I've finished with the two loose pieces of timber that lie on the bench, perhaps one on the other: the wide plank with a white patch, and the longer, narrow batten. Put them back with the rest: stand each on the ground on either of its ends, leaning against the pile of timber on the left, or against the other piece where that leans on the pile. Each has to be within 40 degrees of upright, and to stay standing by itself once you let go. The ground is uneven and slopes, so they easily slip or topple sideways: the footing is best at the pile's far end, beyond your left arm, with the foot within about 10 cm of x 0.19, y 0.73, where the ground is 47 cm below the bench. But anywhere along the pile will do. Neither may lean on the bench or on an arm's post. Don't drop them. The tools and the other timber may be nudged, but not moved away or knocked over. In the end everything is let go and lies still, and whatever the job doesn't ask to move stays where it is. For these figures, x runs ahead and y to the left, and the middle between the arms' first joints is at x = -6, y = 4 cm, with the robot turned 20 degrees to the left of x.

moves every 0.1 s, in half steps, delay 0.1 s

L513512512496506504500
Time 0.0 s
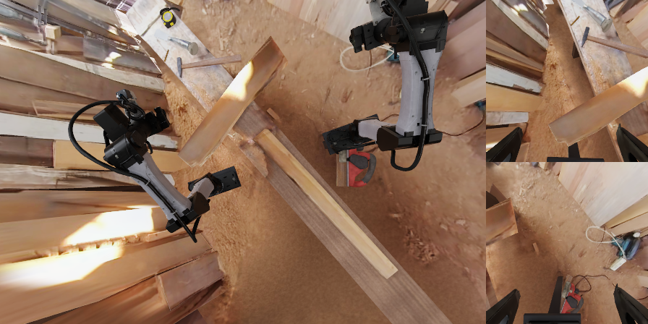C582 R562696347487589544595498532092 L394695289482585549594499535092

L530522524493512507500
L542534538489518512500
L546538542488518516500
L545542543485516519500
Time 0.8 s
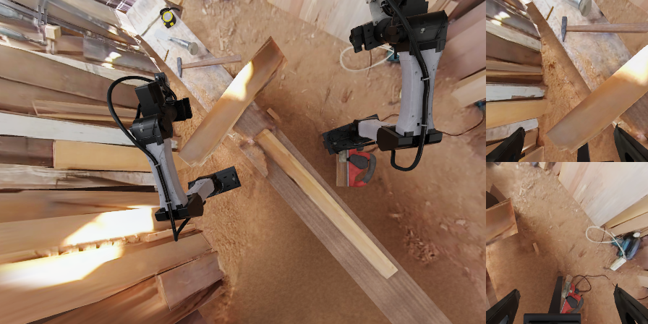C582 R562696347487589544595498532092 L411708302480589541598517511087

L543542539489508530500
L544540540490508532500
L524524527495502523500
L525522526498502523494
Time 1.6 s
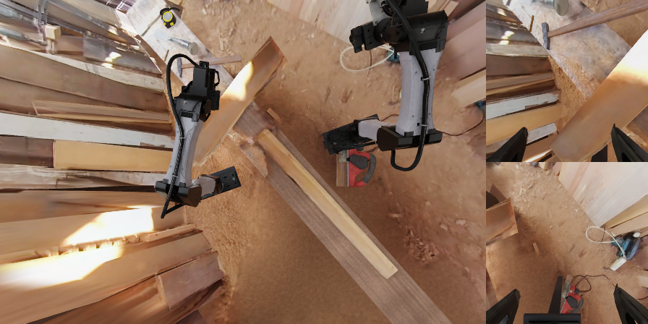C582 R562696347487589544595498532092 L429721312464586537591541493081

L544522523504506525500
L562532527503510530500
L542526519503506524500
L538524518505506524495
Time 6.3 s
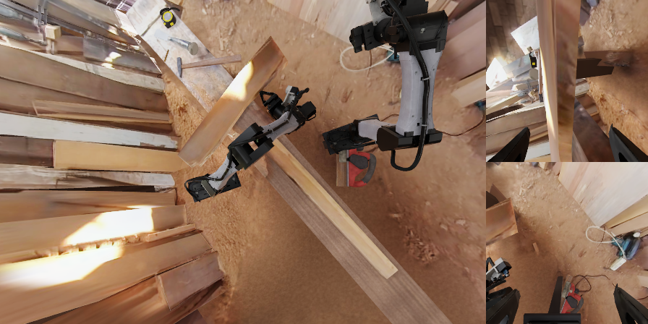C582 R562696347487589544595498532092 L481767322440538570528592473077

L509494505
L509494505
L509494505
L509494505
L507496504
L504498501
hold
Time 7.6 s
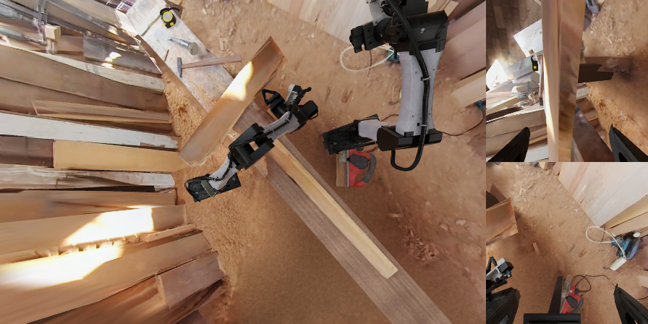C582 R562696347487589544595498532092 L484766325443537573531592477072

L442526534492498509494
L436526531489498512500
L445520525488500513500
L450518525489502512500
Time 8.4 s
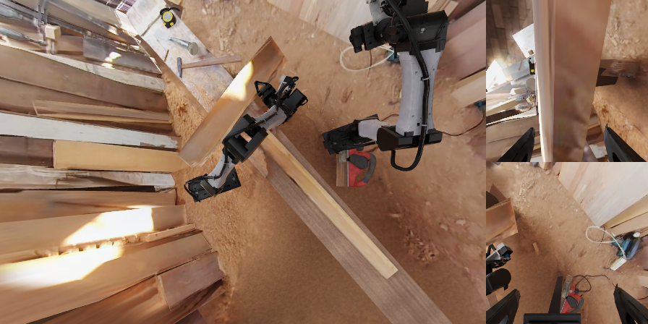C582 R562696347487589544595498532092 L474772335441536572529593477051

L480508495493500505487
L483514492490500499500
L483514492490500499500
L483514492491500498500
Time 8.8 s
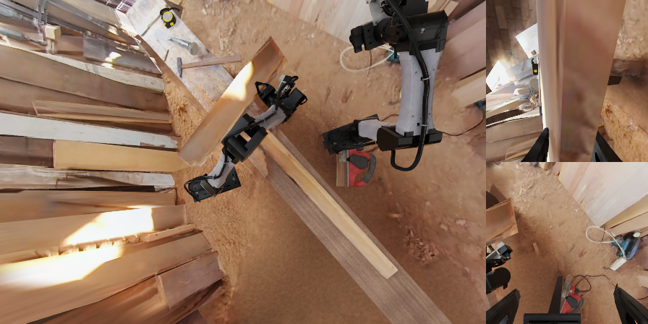C582 R562696347487589544595498532092 L474771335440534573527594478038

L483498492488500492487
L481482494484500485487
L477458495475498472479
L476440500470498456481
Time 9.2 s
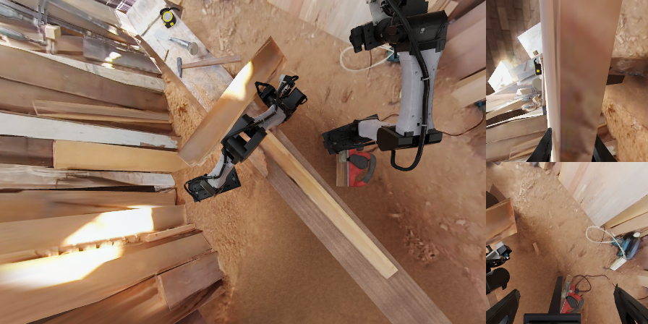C582 R562696347487589544595498532092 L473768335440534572525594477030

L475446507463498445483
L481468509462500441489
L485474508463500442489
L486476506463500442489
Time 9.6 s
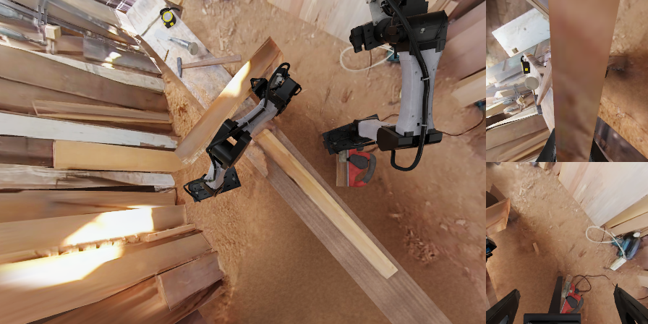C582 R562696347487589544595498532092 L469758337448557564543582462022

L486480506463500442490
L488482508465500441490
L489486506465500441490
L490490505465500441490
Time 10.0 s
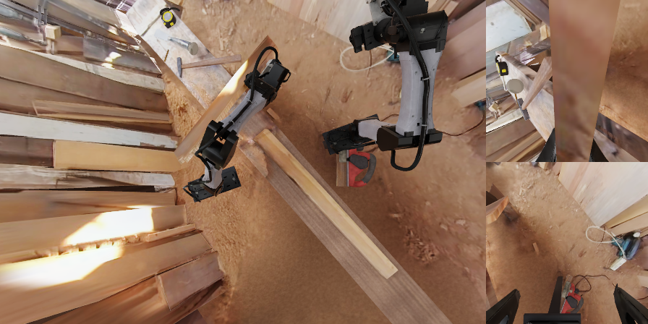C582 R562696347487589544595498532092 L466755339460575552558565451022

L492494503463500440490
L493498502463500440490
L494502500462500438490
L497506500463498442490
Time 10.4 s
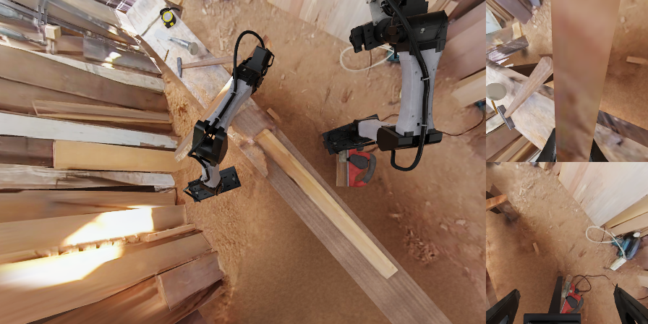C582 R562696347487589544595498532092 L462752342475588541569546444022

L505512494472498453490
L510516492475498459490
L511518491474498460490
L511520491472500459490
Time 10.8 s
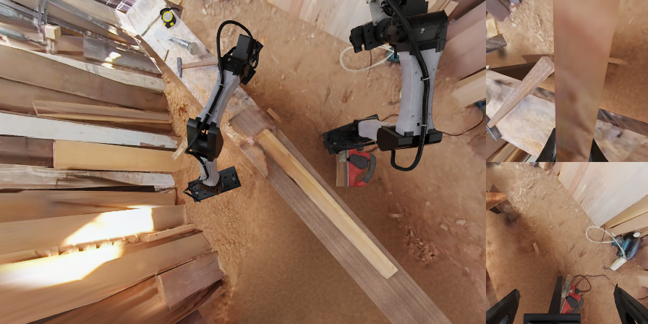C582 R562696347487589544595498532092 L458751344489594532575529441022

L512522489473500462490
L515522489473500462490
L515524489473500462490
L519524485479500467515
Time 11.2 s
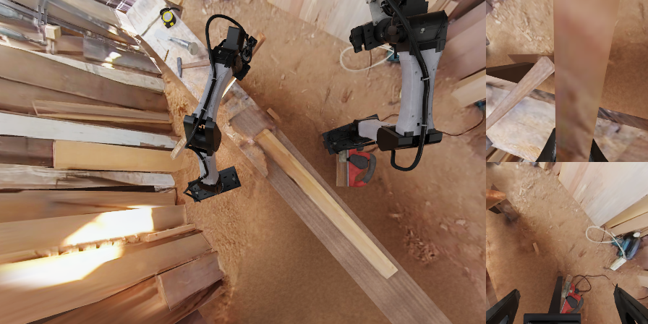C582 R562696347487589544595498532092 L456750346500597523578515439022

L522526482482500473515
L522524482485500478511
L512512487489498485500
L505504491494498489500
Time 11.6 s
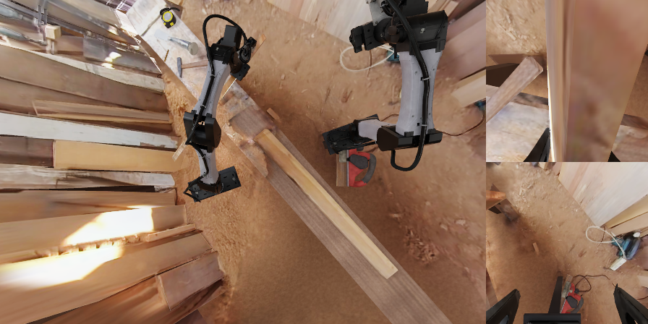C582 R562696347487589544595498532092 L458754344507598517578505438036

L502502491495498490500
L501502493495498490500
L501502493494498492500
L501502493494498492500
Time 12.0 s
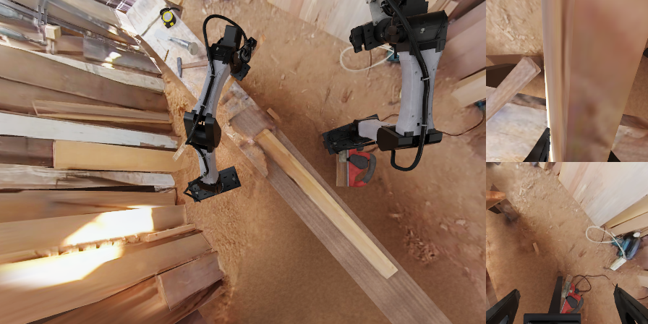C582 R562696347487589544595498532092 L459754344508598516578504438036

L501502493497498492500
L500500497497498492500
L500500494495498493500
L500500494495496493500
L500500494495496493500
L498500496497496492500
L500500497497498492500
L500500494495498493500
L500500494495498493500
L500500494497498492500
L500500497497498492500
L500500494495496493500
L494502489499496499500
L488502486502496504500
L478504477508496515500
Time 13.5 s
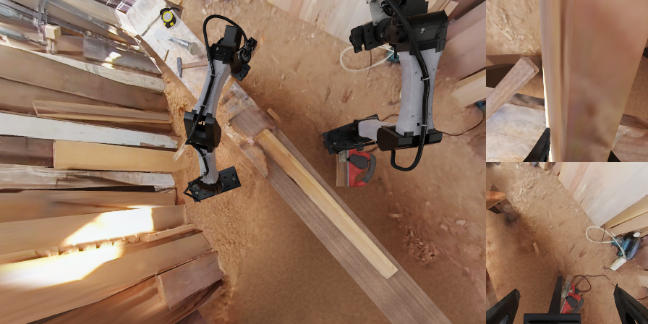C582 R562696347487589544595498532092 L459754344508598516578504438036

L466500466513494525500
L457492458514492532500
L450486457516492533500
L439486451511492529500
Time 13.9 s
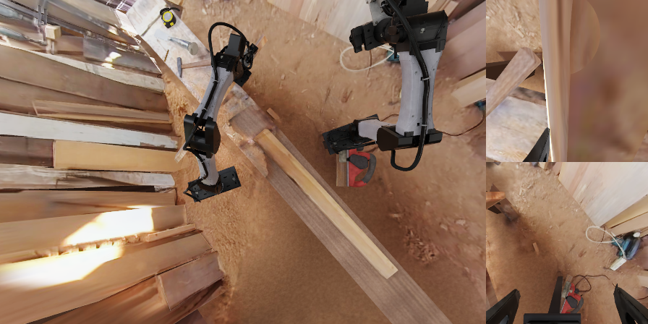C582 R562696347487589544595498532092 L457757340496597524576519438037

L432486444508492524500
L422486437505492518500
L417486430502492513500
L416488426499494510500
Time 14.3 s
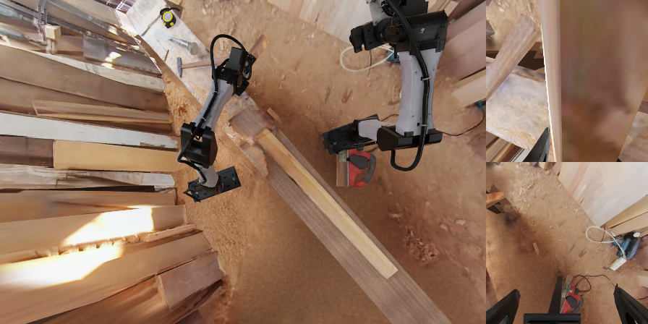C582 R562696347487589544595498532092 L450757331487596526575526440037

L411488425500494508500
L425490437500496506500
L435492444499496507500
L456492465
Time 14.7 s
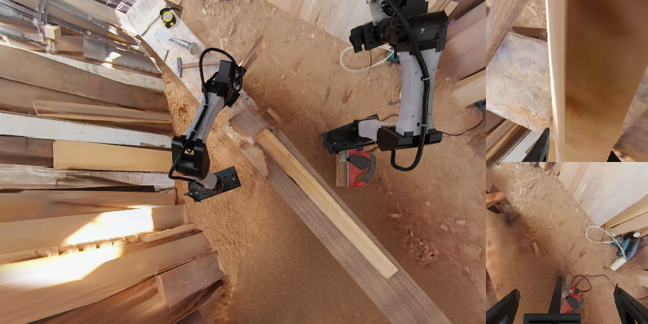C582 R562696347487589544595498532092 L442757322484596525576528441037

L466492478
L472492486
L472492486
L472492486501498501463
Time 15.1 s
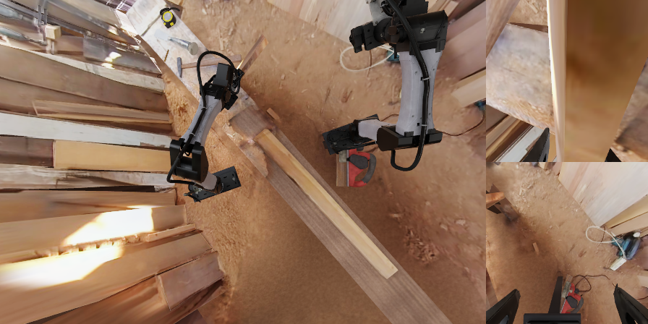C582 R562696347487589544595498532092 L440757321484595525576528441037

L472492486500498503463
L481500480496500499480
L489502476496502499480
L489502476496502499480
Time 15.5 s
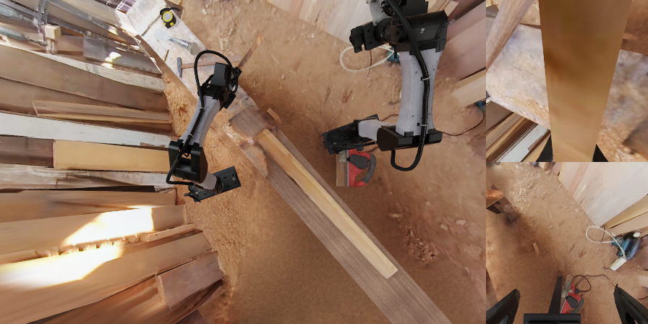C582 R562696347487589544595498532092 L438755322482594528576531443021

L489486476
L489470474494502500490
L489436479
L489404482
L490378496
L494356519518500498490
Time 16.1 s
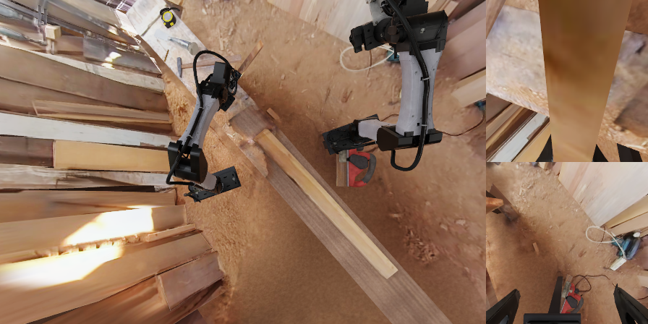C582 R562696347487589544595498532092 L437752315481597516576524440021

L496340537528500496490
L495336538531500496490
L493358526525498496490
L490382518521498498490
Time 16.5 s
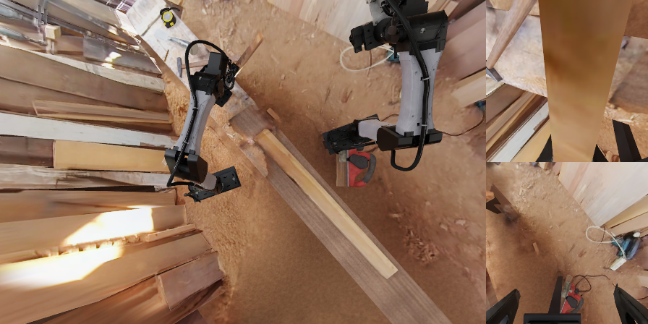C582 R562696347487589544595498532092 L438736318482597517576525439021

L488416513520498499490
L488440513517498499490
L488450511517498499490
L488450511517498499490
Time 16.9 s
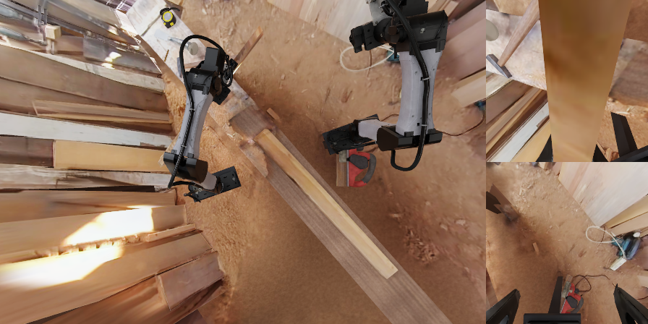C582 R562696347487589544595498532092 L438730318482597518576525440021

L488448511517498499490
L486448509517498499490
L486448509517498499490
L488446511517498499490
L488446511517498499490
L488446511517498499490
L486446509517498499490
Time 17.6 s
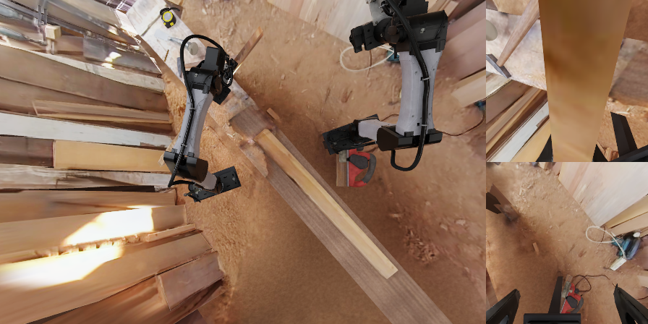C582 R562696347487589544595498532092 L438730318482597517576525439021

L486446509517498499490
L486446509518498501490
L488446511520498499490
L488446511520498499490
L486448509518498501490
L486446509518498501490
L500500500500500500490
hold
L497496500
L493478499507498498490
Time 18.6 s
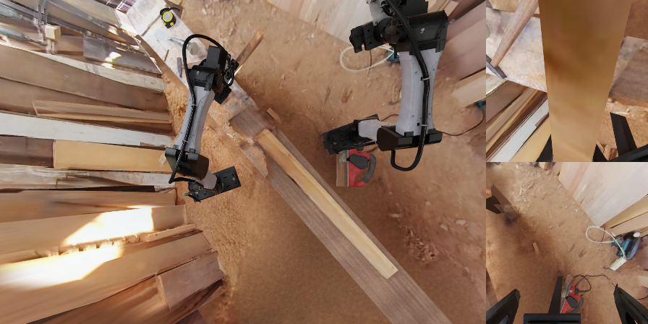C582 R562696347487589544595498532092 L439734318482598512576522438021

L491466498511498499490
L491464498511498499490
L490464499511498499490
L484446499513498501490
L482426499513498501490
L464398507521494500490
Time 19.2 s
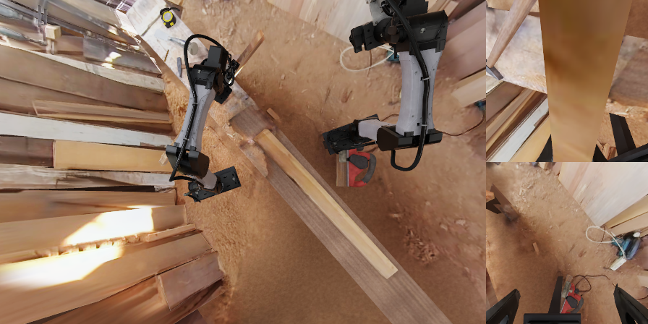C582 R562696347487589544595498532092 L439734317482598510576521438021

L449376521530492500490
L424382531540488501490
L408394530545484503490
L409410517541484505490
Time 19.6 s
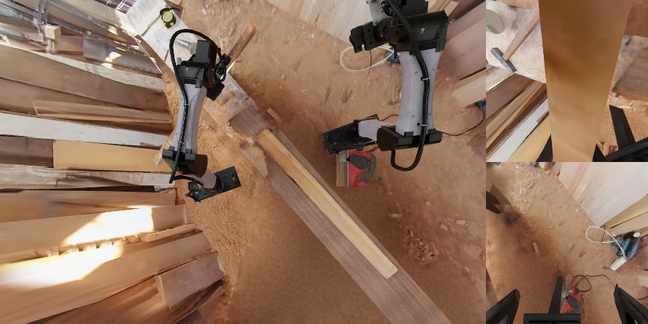C582 R562696347487589544595498532092 L431725321482597516579524444021

L407406510544484508490
L405404500547484508490
L405406498547482510490
L402408495547480510490
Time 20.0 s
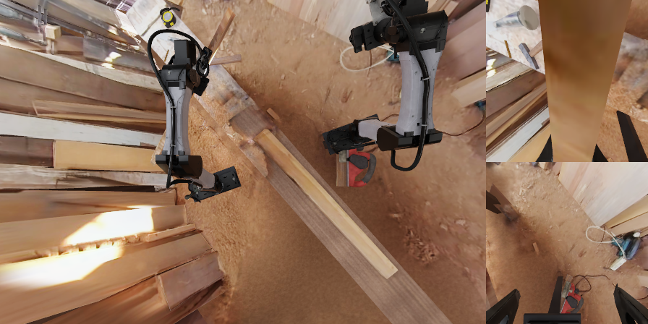C582 R562696347487589544595498532092 L417722326480594528584531456021

L401412494547478510490
L405414495546480509490
L405416492546478509490
L406416493547480510490
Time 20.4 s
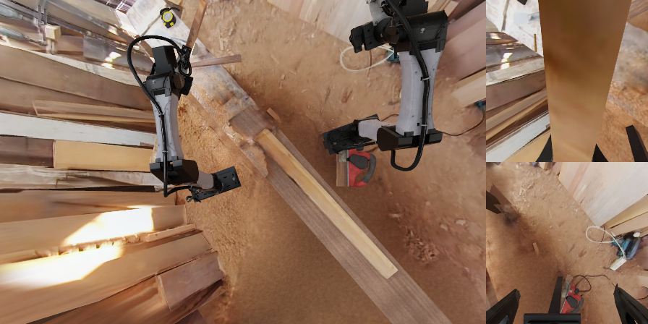C582 R562696347487589544595498532092 L404722328474590536588537470021

L413414494549480509490
L415414496549480509490
L415414496550480507490
L416414497550480507490
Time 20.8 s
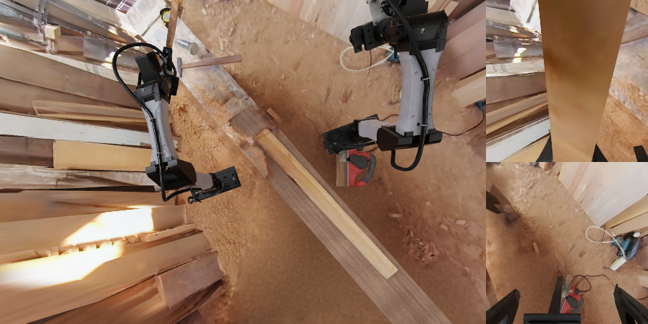C582 R562696347487589544595498532092 L390724329468584544590541486021

L416416497551480506490
L416418500553480507490
L418418501554480506490
L422422502554480506490
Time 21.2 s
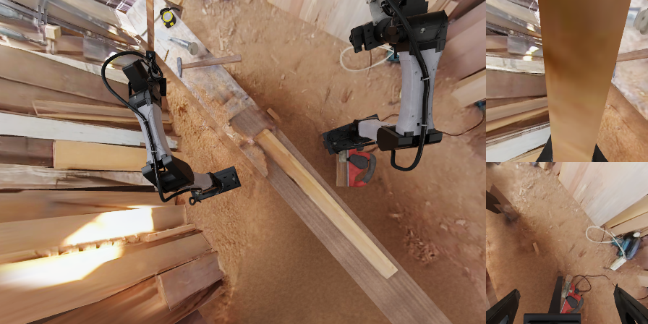C582 R562696347487589544595498532092 L375728330463578550591541503021

L422428505553480504490
L423434508552482502490
L447430508543488504490
L448446512541490502490
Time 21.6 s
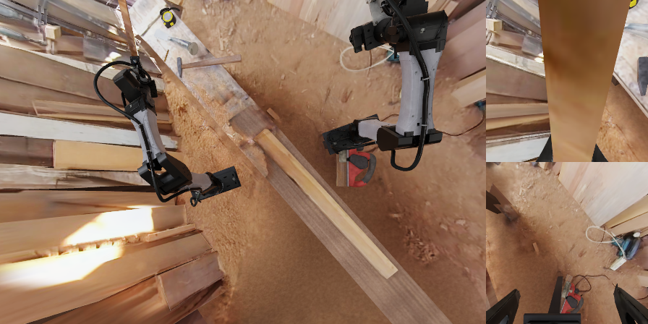C582 R562696347487589544595498532092 L363730331457570557590539520021

L446460515543490501490
L433468520547488502490
L429474516547486499490
L430474515548486498490
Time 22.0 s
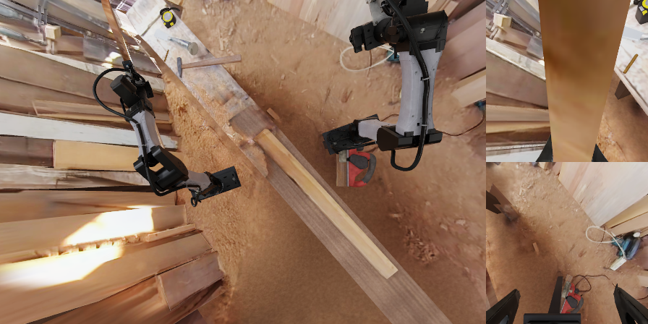C582 R562696347487589544595498532092 L354737332454563562589533532021

L436470515547488499490
L443470518548490498490
L446470521550492499490
L449466524550492499490
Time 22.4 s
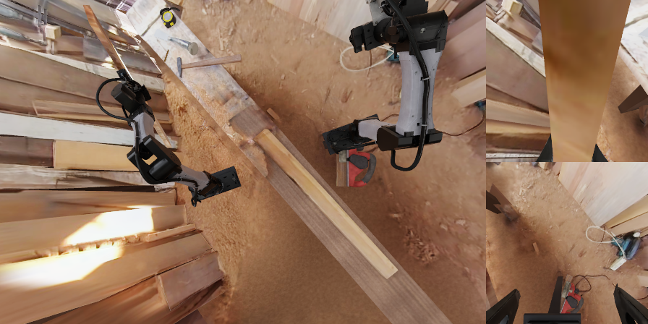C582 R562696347487589544595498532092 L343749332450558564586525545021

L451470521550492499490
L451472518550492499490
L454468518550492499490
L454470515550492499490
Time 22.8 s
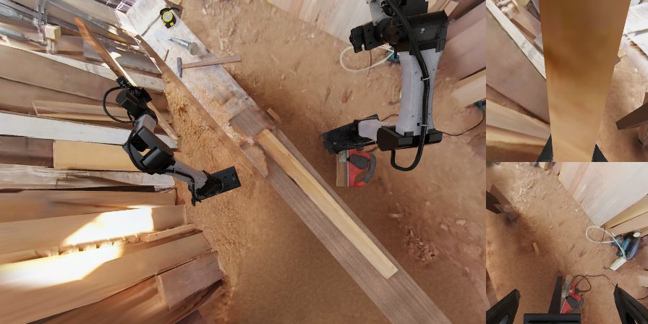C582 R562696347487589544595498532092 L336762333447550568582512556021

L454472512552492499490
L455466514551492500490
L456462506548494500490
L458454502547494502490
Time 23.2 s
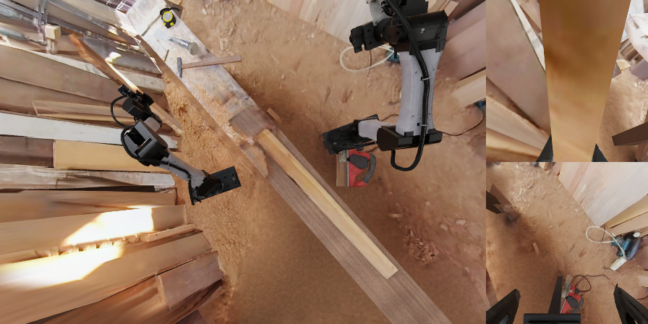C582 R562696347487589544595498532092 L331773333444544570578500563021

L459442503544496505490
L462432506541498508490
L465420512539500511490
L467412516537502512490
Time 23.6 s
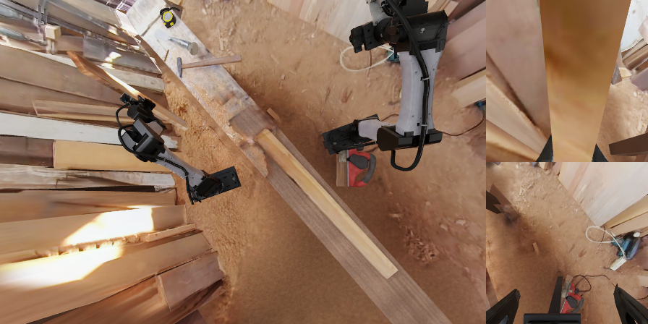C582 R562696347487589544595498532092 L328783329441540570573489568021

L468406517536502514490
L467400519535504515490
L466398520533504517490
L464398519532504518490
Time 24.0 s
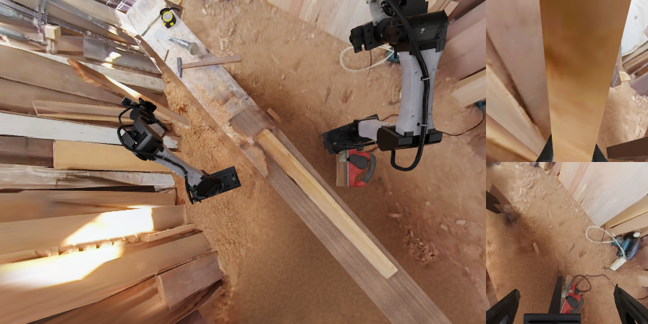C582 R562696347487589544595498532092 L327786327440539570571484569021

L464396519534504520490
L464392522534504520490
L466388526531504520490
L469384528528506520490
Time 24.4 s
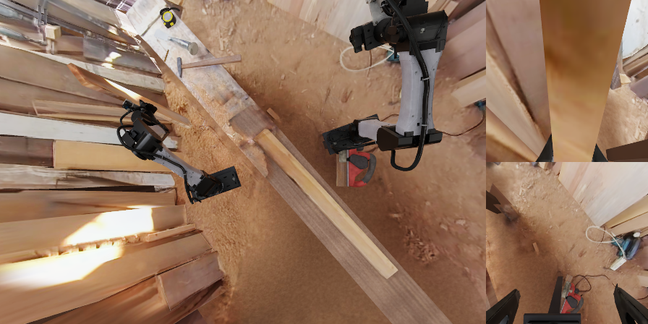C582 R562696347487589544595498532092 L326789326439538570569482570021

L469380531528506523490
L469378531528508523490
L469378531528508523490
L469378531528508523490
L468378530528506523490
L468378530528506523490
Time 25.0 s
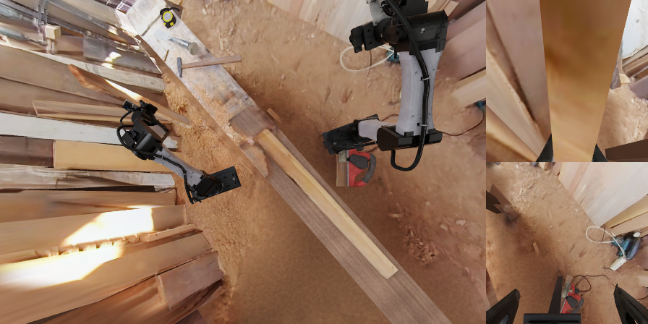C582 R562696347487589544595498532092 L326788326440537571569481569021

L469384528525506520490
L470390527522506520490
L472390528522504520490
L472390528522504520490
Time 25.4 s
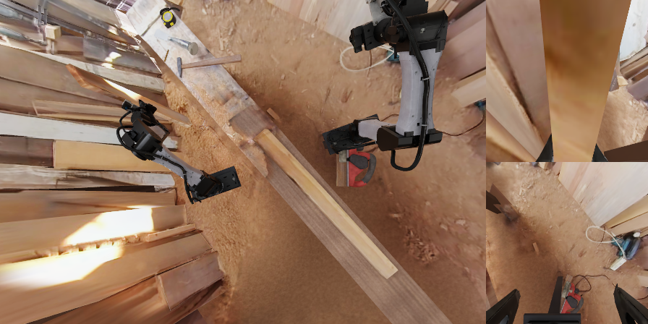C582 R562696347487589544595498532092 L326788326440536571570480569021

L472390528522504520490
L472390528522504520490
L472390528522504520490
L472390528522504520490
L472394525522504520490
L474404523519502517490
L481420515512502514490
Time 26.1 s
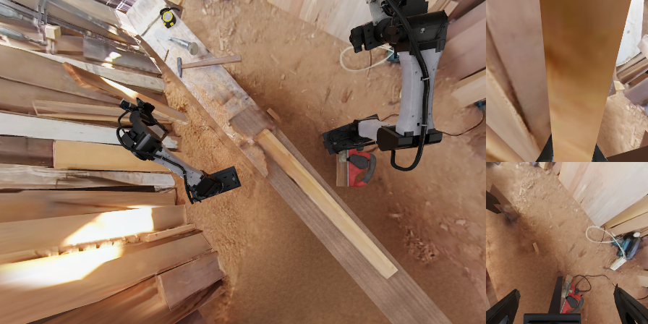C582 R562696347487589544595498532092 L324782328439529574572480567021

L488436511508500510490
L489440509508502510490
L489442509508500510490
L490442508508500510490
L490442508508500510490
L490442508508500510490
L489442509508500510490
L490442508508500510490
L489442509508500510490
L489442509508500510490
L490442508508500510490
L500500500500500500490
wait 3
L493512502500502503490
L483526504500502506490
L472552507501504511490
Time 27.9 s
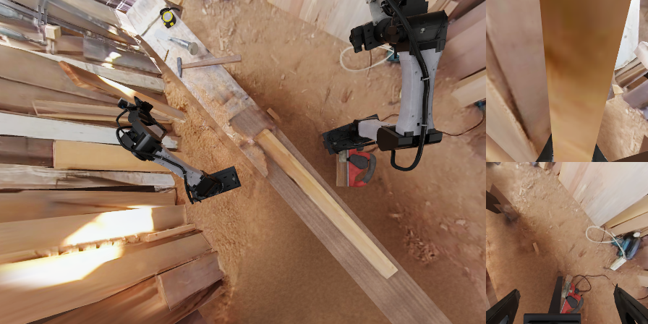C582 R562696347487589544595498532092 L323782329439527575572479566021

L465580503498504514490
L479578497495504509490
L484582494492504506490
L484574499495506506490
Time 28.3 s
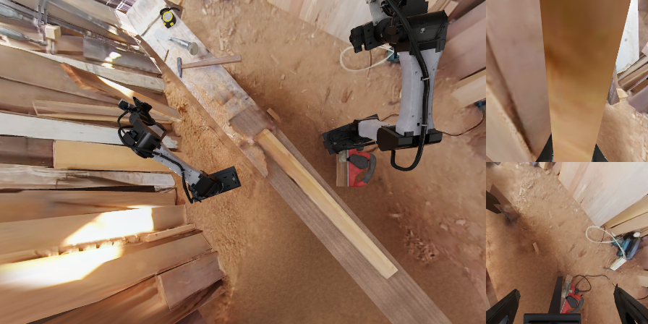C582 R562696347487589544595498532092 L317790330438522576574482565021

L481562507497506506490
L482552502499506504490
L489536501
L490534499497504500490
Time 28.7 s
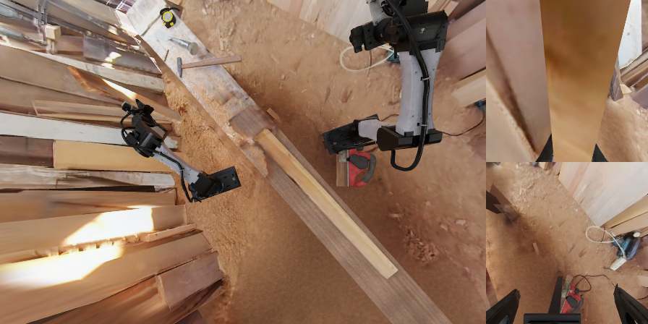C582 R562696347487589544595498532092 L314800330440522577575483564021

L490534499497502497490
L492536500
L491536498496502496490
L493536496495502493490
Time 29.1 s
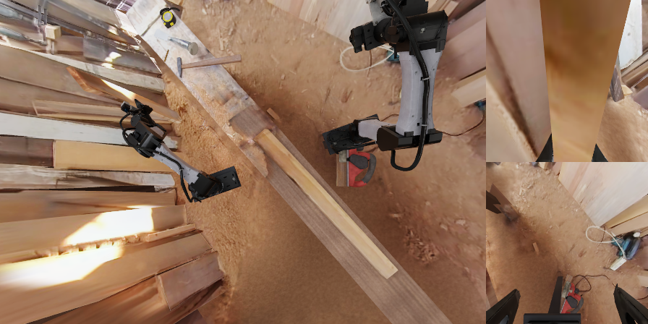C582 R562696347487589544595498532092 L311802331440522577575483564021

L491534495495502493490
L491530495497502494490
L490526496498502493490
L491524498498502493490
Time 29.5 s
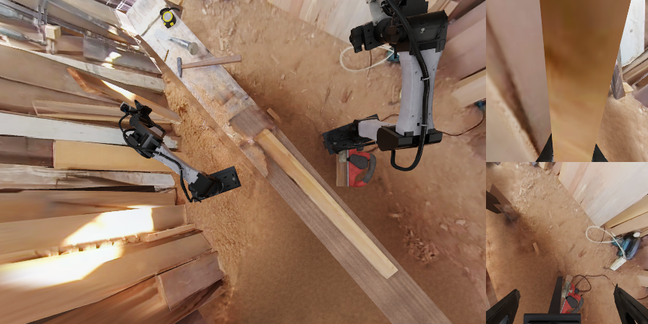C582 R562696347487589544595498532092 L310804331441524577575482563021

L494526495498500493490
L497528489498498493490
L498530487497496492490
L499530486497496492490
